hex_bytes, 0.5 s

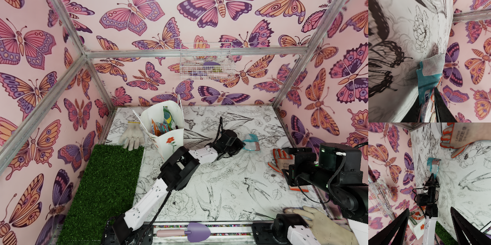R 361 524 253, -6 70 72, 5 72 -69, 78. L 321 763 458, 82 45 35, 41 -89 18, 18. Camera 798, -1 77 64, 100 1 0

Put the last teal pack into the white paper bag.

80080080080080080029A7FAB374078648EC89BDDA
